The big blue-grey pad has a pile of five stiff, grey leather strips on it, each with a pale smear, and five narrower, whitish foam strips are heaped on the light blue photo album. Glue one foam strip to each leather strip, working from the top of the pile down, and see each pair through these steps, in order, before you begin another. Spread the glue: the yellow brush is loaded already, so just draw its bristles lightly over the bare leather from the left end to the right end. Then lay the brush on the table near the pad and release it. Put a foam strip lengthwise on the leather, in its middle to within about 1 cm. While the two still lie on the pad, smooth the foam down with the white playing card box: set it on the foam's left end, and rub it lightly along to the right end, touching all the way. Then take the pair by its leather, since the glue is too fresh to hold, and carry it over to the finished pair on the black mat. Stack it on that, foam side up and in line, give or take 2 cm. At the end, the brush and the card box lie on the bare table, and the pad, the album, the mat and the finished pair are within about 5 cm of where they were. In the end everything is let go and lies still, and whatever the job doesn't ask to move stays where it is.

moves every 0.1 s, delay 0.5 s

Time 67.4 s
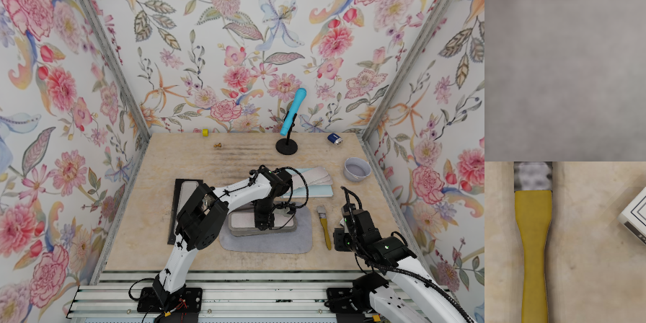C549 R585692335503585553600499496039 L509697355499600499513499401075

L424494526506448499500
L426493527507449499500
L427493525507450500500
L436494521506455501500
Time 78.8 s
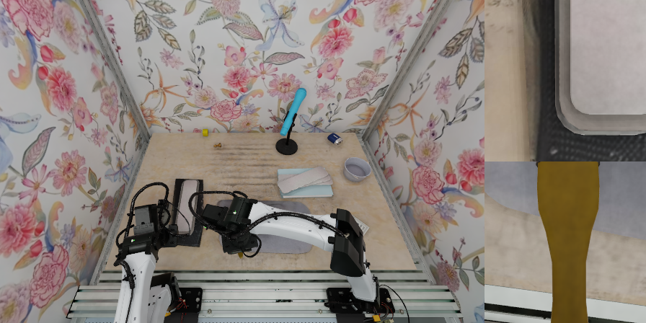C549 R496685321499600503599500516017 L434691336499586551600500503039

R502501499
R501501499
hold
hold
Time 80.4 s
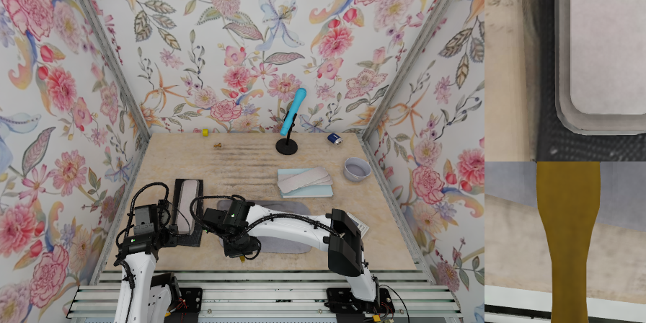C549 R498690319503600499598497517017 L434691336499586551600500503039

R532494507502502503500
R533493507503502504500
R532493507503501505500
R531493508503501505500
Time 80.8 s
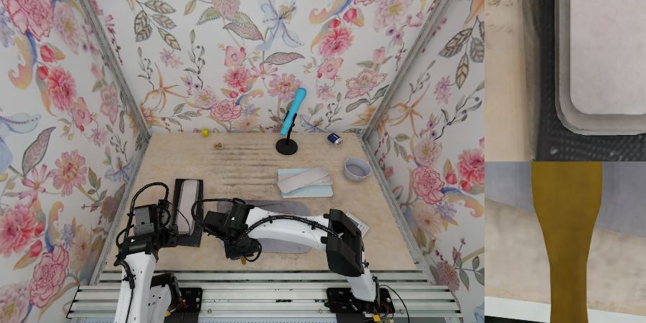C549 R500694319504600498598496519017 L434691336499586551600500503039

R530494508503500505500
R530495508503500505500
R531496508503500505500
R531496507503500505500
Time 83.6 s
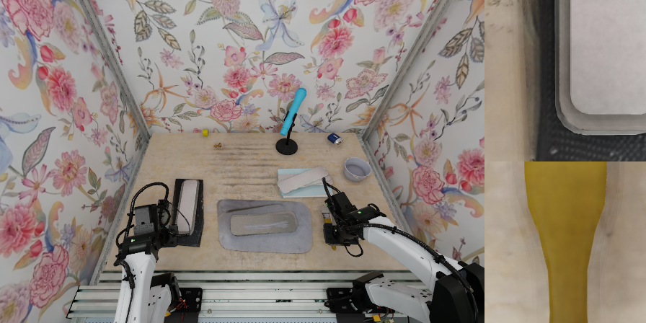C549 R581704334504598517600496495017 L434691336499586551600500503039

R498498507505501502500
R499499507504501502500
R499499505504501501500
R499499503503501501500
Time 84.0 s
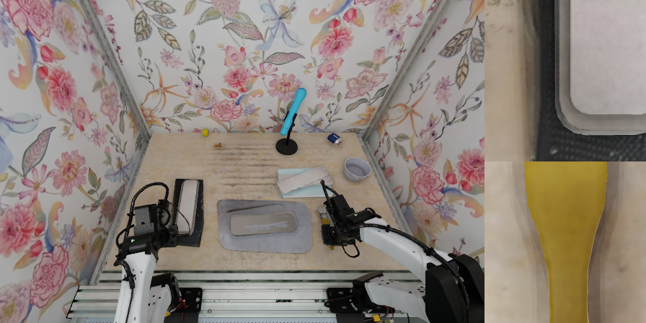C549 R580706337503598521600498497017 L434691336499586551600500503039

R499498502
R500498501
hold
hold
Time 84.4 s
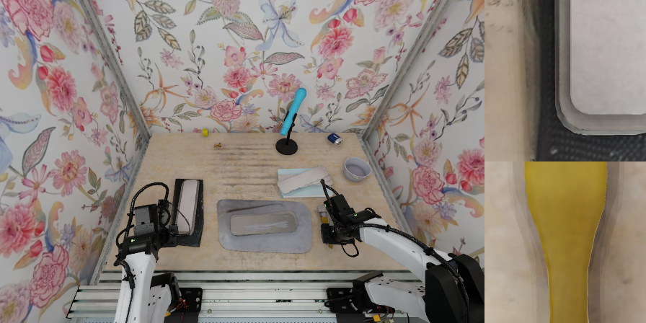C549 R579706338502597523600498497017 L434691336499586551600500503039

hold
hold
R500504500
R500507500
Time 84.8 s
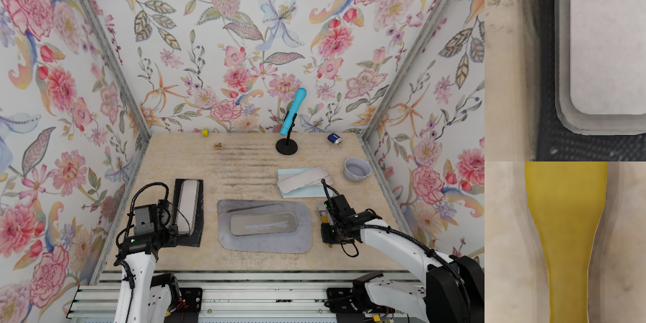C549 R579706339502597525600499497017 L434691336499586551600500503039

R501509500
R501510500
R500508501
R500505501
R500502501500500500522
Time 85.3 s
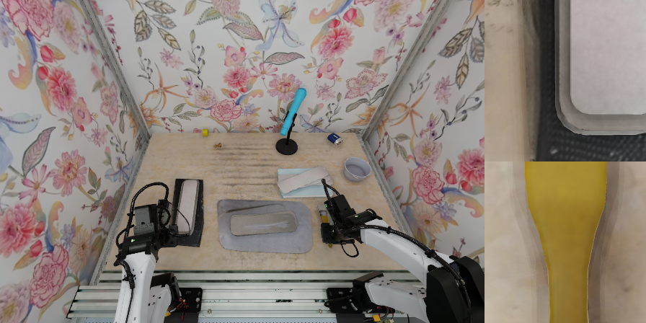C549 R579706339502597526600499496017 L434691336499586551600500503039

R500502501499500500522
R500502500499499499514
R500502499
hold
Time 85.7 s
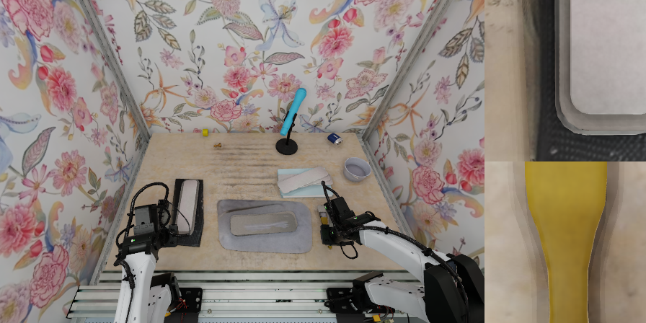C549 R579708338501597526600499496017 L434691336498586551600500503039

hold
hold
hold
R501493500
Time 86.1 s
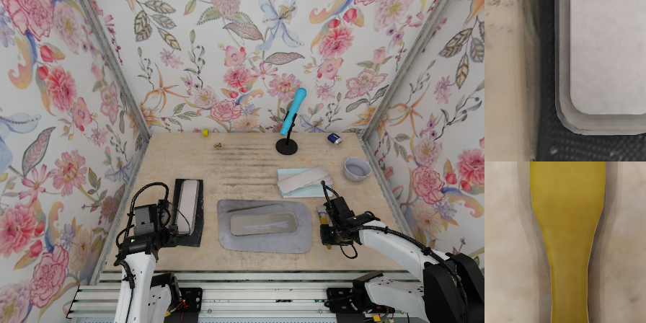C549 R579708339501597526600499496038 L434691336498586551600500503039

R501486501
R500471504
R498457509
R495455519501488500500
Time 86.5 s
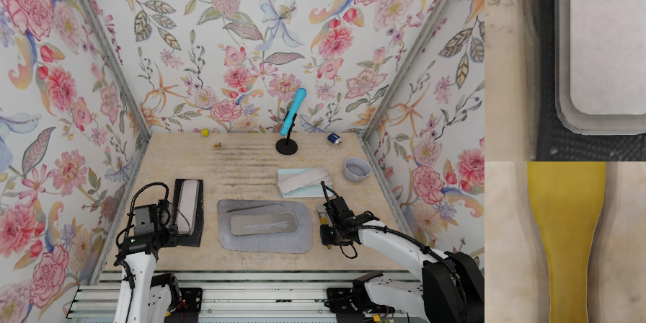C549 R579709338502597525600499496038 L434691336498586551600500503039

R495463522499476498500
R494478528496462497510
R490489533494452496510
R486493540495446497511
R483493544496443498506
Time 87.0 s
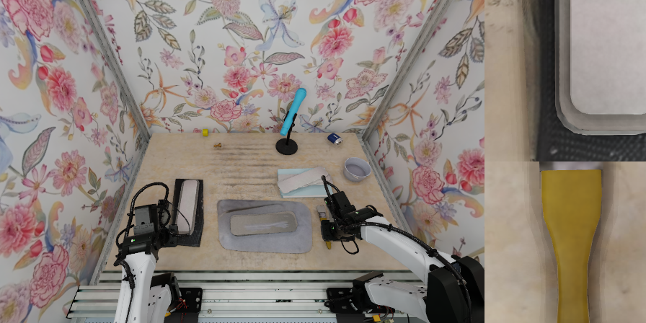C549 R578699343501596528600500498038 L434691336498586551600500503039

R482492546498442499509
R483492545498441499506
R483493543497441499509
R484493542496441499506
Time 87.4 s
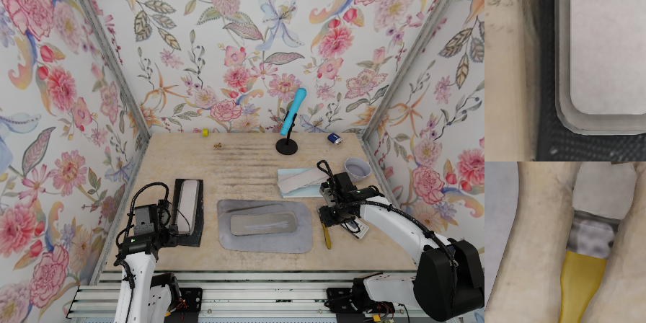C549 R577694354497598522594496534050 L434691336498586551600500503039

R484494540495442499509
R485495537494442499506
R486496532493443499509
R488497528492445499506
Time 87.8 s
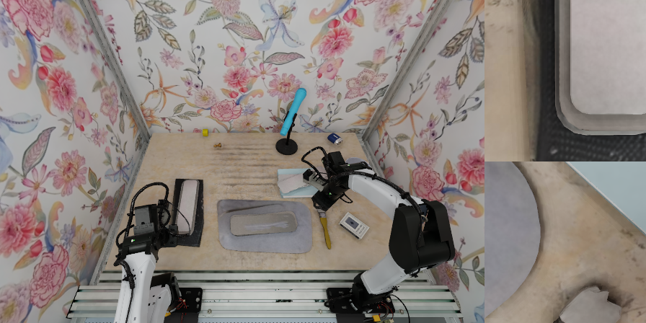C549 R573692373490598517563494577060 L434691336498586551600500503039

R490498519491451499507
R491498511490457499500
R494500499490467499500
R495500491492475500500
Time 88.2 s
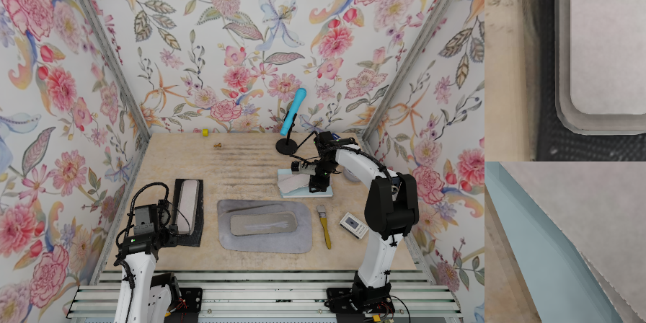C549 R568691392487599510514492599071 L434691336498586551600500503039

R498502483491484500500
R499502483492490501500
R499502487493494501500
R498504488494497501500
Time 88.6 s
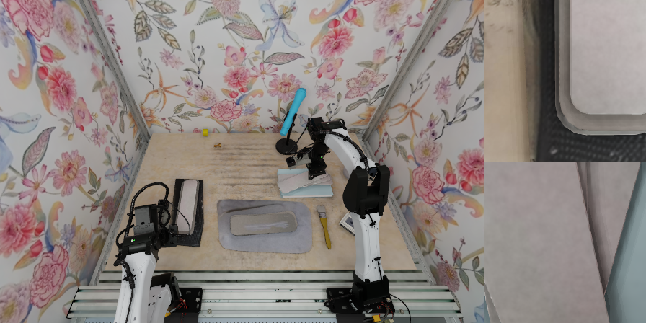C549 R565690406488599505472492596077 L434691336498586551600500503039

R497504489494498501500
R498504490494498502500
R498503491495499502500
R498502494496499502500
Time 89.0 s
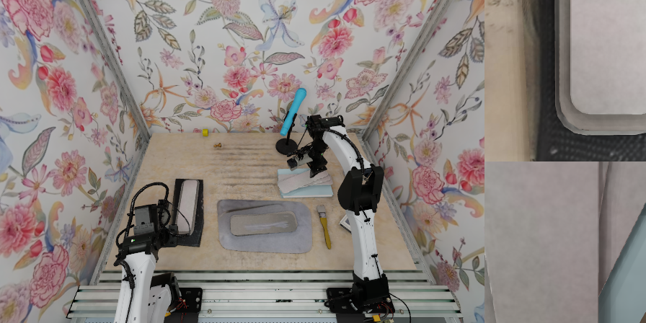C549 R566689404488599501461495592078 L434691336498586551600500503039

R497500496
R498499499
hold
hold
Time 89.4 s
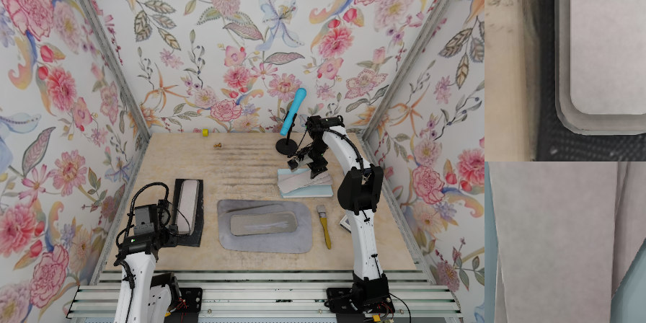C549 R566690402488599497459498591078 L434691336498586551600500503039

hold
hold
R500507501
R500513501499500499500
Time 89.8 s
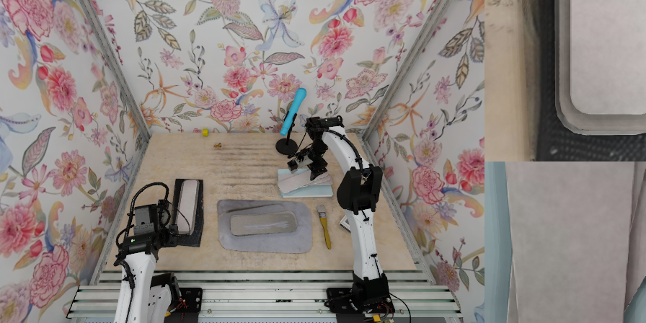C549 R565690401487599495459499591078 L434691336498586551600500503039

R500524502
R500530503499499499500
R501530503
R500525505
R500515506
R500508506
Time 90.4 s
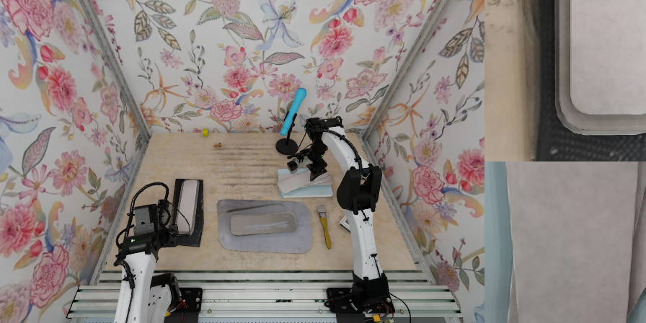C549 R565692401487599494459500591078 L434691336498586551600500503039

R500504505
R501504503
R501504502
R501504501
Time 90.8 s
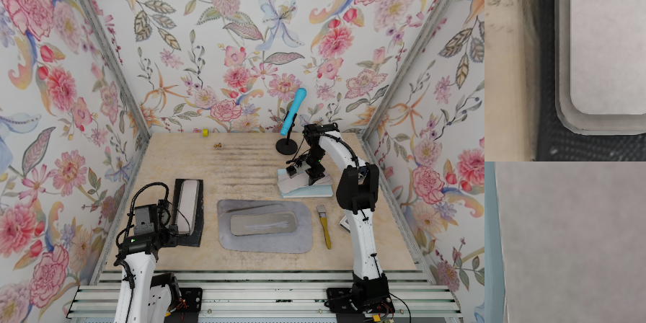C549 R565700400487599491458503591078 L434691336498586551600500503039

R501503500
R501502500
hold
R501498501
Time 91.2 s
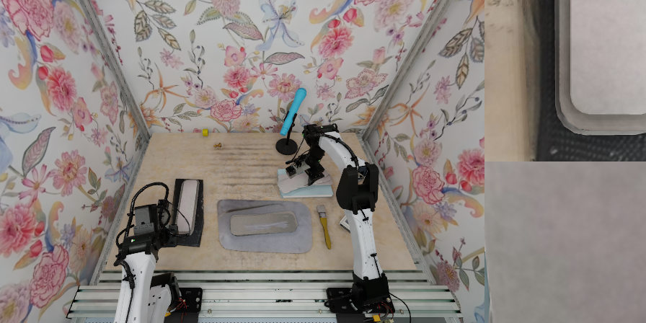C549 R565700401487599492458501591078 L434691336498586551600500503039

R501498500
R501498500
R501498500
R501498500
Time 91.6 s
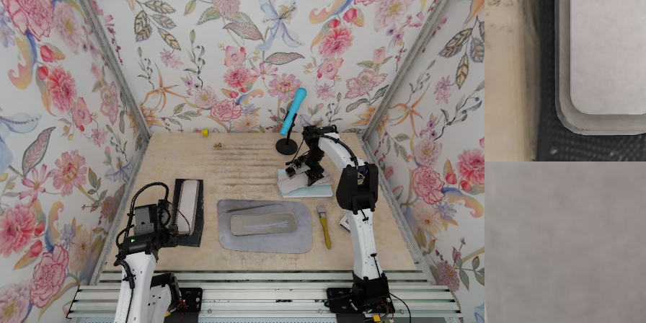C549 R565702401487599492458501591078 L434691336498586551600500503039

R501497500
R500498500
R500498500
R500498500
R500498500
R500498500
R500498500
R500498500
R500498500
hold
R500498500
R500498500
R500497500
R500497500
R500498500
R500498501
R500498501
R499498501
R499498501
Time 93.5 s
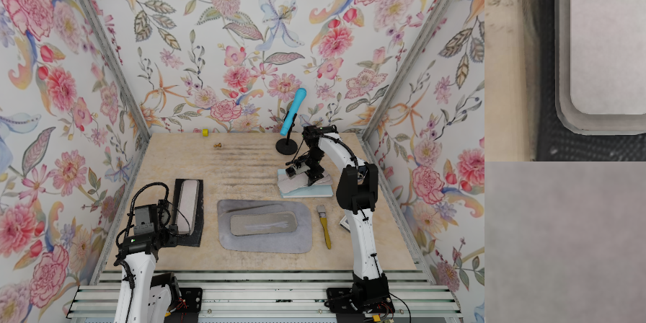C549 R565702401488599492458502591078 L434691336498586551600500503039

R500498501
R500498501
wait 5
R500499500500500500474
R500499500500500500474
R500500500500500500486
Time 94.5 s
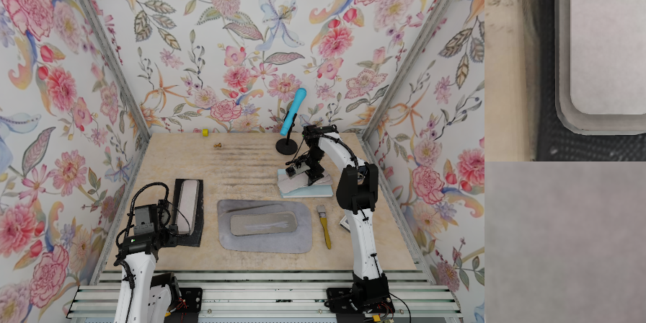C549 R565701401488599493458501591078 L434691336498586551600500503039

hold
hold
hold
R500500500500500500506
hold
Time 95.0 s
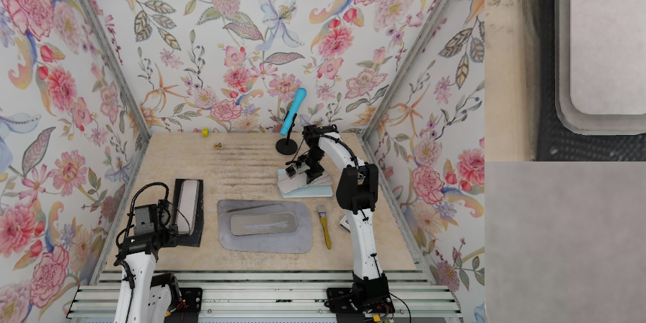C549 R565701401488599493458501591057 L434691336498586551600500503039

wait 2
R500492500
R500484500
R495470495500501500500
R491462488500502500500
R477469468497506500500
R463476453496510500500
R451486442497513500500
R443496445500516500500
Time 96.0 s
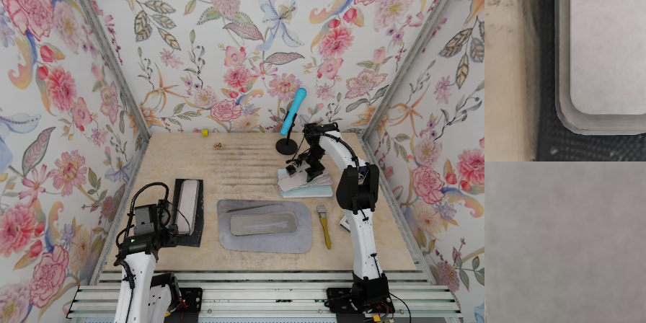C549 R565696403487599495458499591057 L434691336498586551600500503039

R442507449501518501500
R443513453502521501500
R444517455503522501500
R444518456503523502500
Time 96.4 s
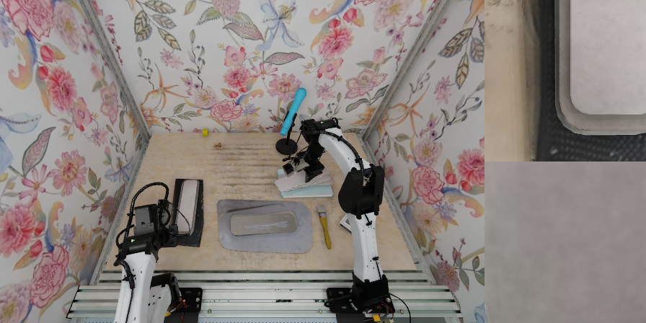C549 R556686389488599492461503592057 L434691336498586551600500503039

R447518461504522502500
R452518465504521502500
R464524478503519502500
R473530487503516502500
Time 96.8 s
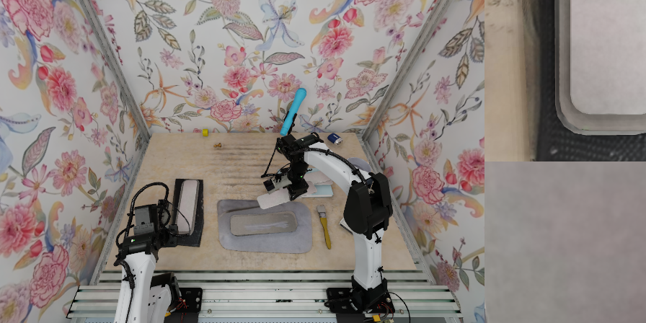C549 R538688368489599492472505596057 L434691336498586551600500503039

R484530498503512502500
R491527505503509502500
R493519507502506502500
R494515506502504502500
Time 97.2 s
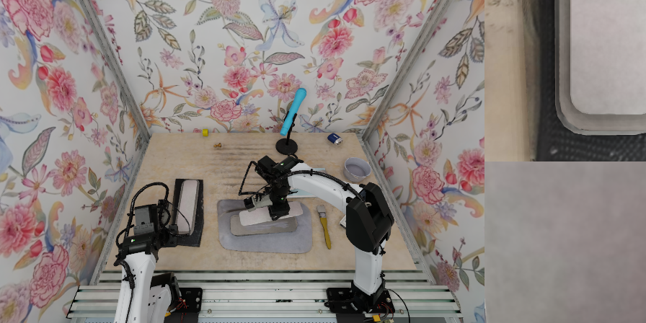C549 R522692353489599495484503599057 L434691336498586551600500503039

R496513505501503501500
R498513503
R499512502
R499512502
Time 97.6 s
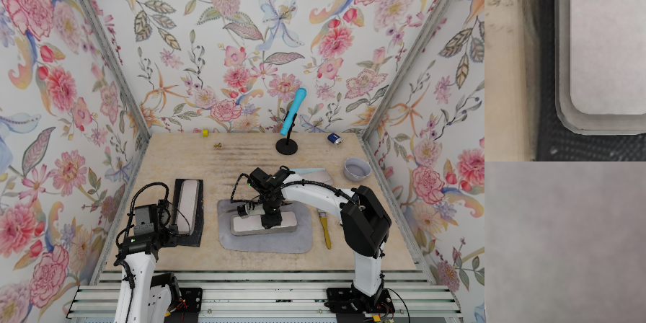C549 R519698351488599498492501600057 L434691336498586551600500503039

R499511501
R499509501
R500507500
R501505499
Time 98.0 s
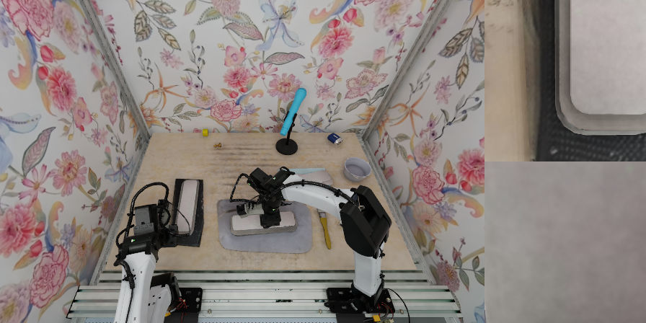C549 R518698352486599499493500600057 L434691336498586551600500503039

R501502499
hold
hold
R502505501
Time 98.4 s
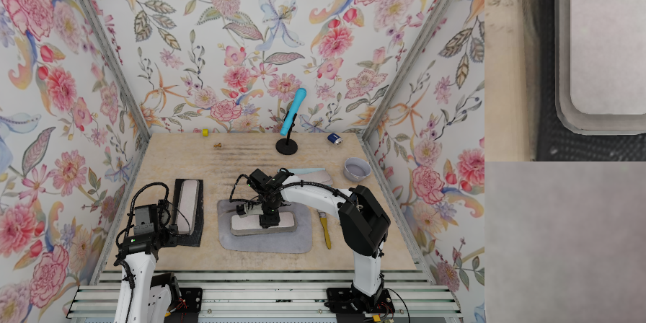C549 R518701353486599499494500600057 L434691336498586551600500503039

R503510501
R503513501
R502514501
R500508503
R500503504
R500500504
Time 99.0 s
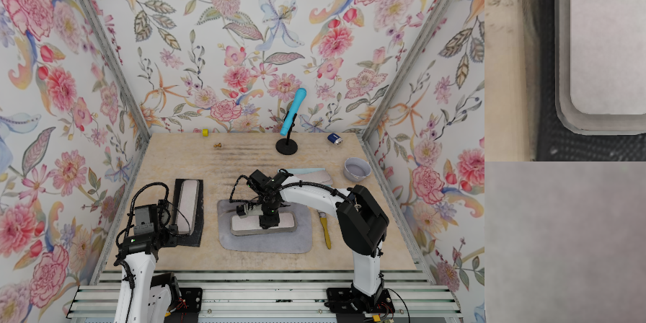C549 R518702352487599499494500600057 L434691336498586551600500503039

R500499503
R501499502
R501500502
R501500502
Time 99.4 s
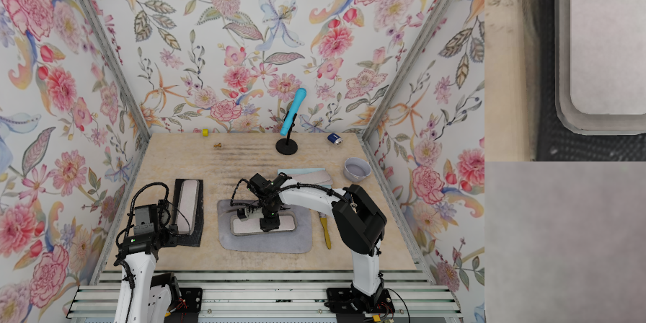C549 R519706352488599498494501600057 L434691336498586551600500503039

hold
hold
hold
hold
R500500499500499500517
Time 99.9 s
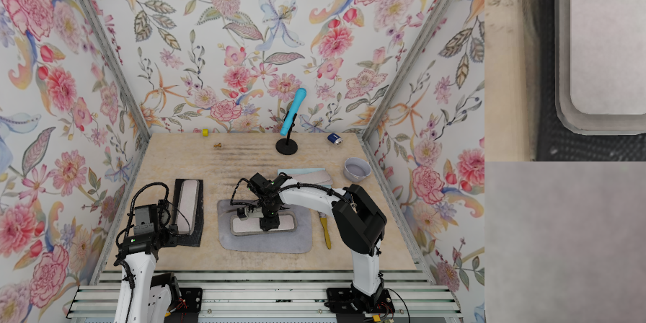C549 R519706353487599499495500600057 L434691336498586551600500503039

R500499499500500500517
R500500499500500500511
hold
hold
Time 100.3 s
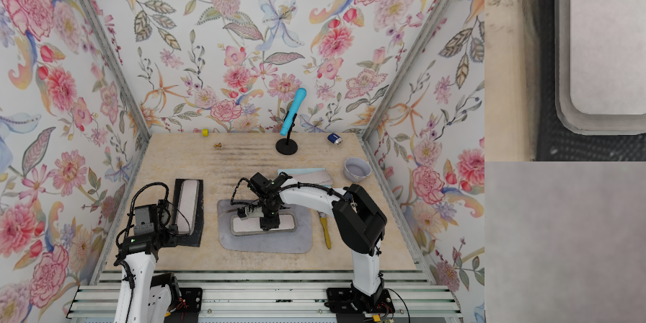C549 R519706353487599499494500600057 L434691336498586551600500503039

hold
hold
hold
R499491500
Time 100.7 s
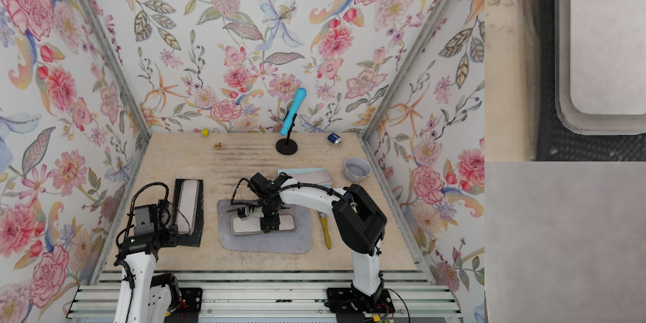C549 R519706353487599499494500600072 L434691336498586551600500503039

R499483500
R503462500
R505442501
R526437501503507505500
R548440499504513509500
R572463495504519511505
R580484494503522512505
R578501495503522514505
R572506500506521516500
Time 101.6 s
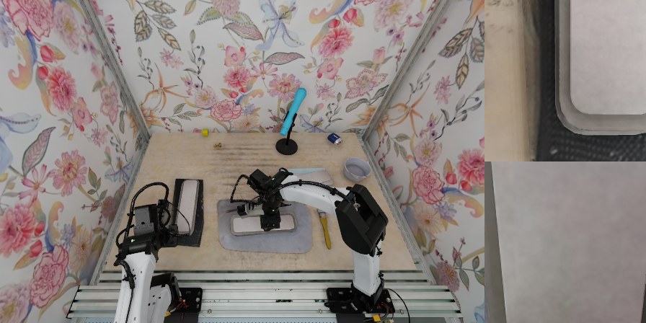C549 R520696353487599499495500600072 L434691336498586551600500503039

R568504504509520517500
R567503506511519518500
R567501507512518517505
R568500507512516517505
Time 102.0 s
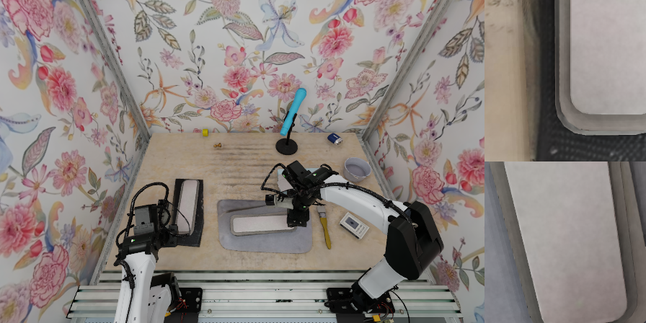C549 R549690350480598506521499598077 L434691336498586551600500503039

R563498506511513516500
R558497505512511515500
R545498504511507512500
R536499503509505511500
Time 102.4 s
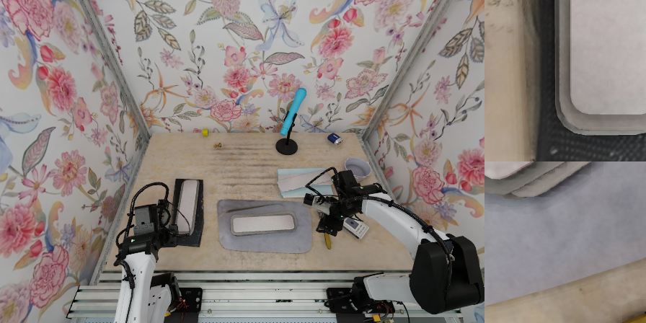C549 R576694349471594518550499586081 L434691336498586551600500503039

R523497504508502508500
R515494506507500507500
R507490508507499504500
R503489509506498503500
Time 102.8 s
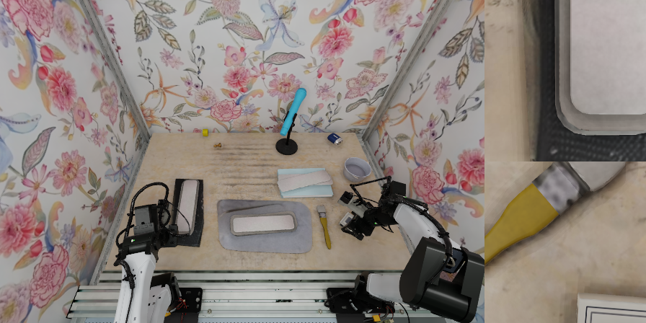C549 R601696349466588534570500571083 L434691336498586551600500503039

R499490507505498502500
R499490506504498502500
R499491506504499502500
R499491506504499502500
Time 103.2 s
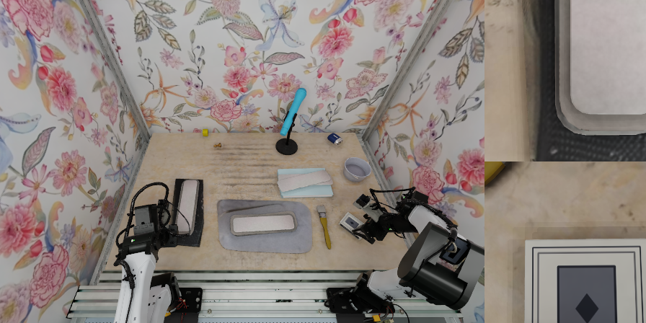C549 R608698348462585537573502568083 L434691336498586551600500503039

R499492504503500502500
R499495502
R499497500
hold
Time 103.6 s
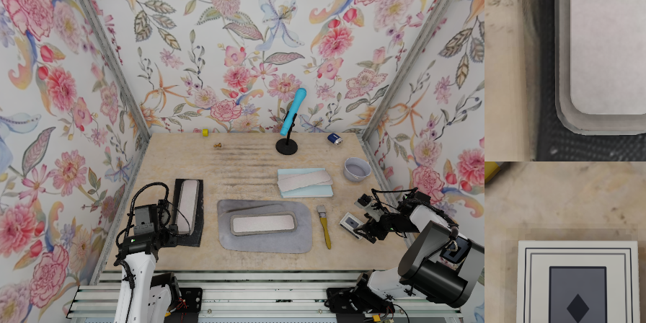C549 R607697349461584539572501570083 L434691336498586551600500503039

hold
hold
hold
R498504504
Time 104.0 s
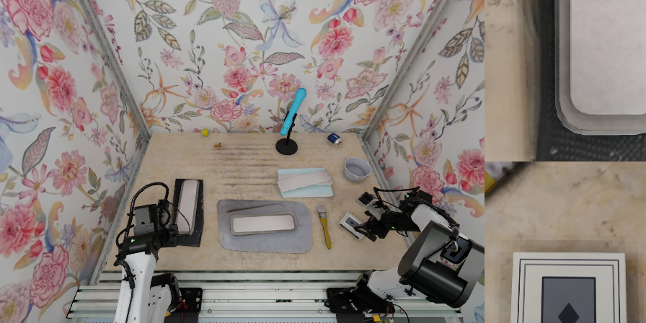C549 R607695350460582541572500570083 L434691336498586551600500503039

R495508507
R490516512
R486525516
R485533514498502501500
R489535513498504500500
R495528511499504499500
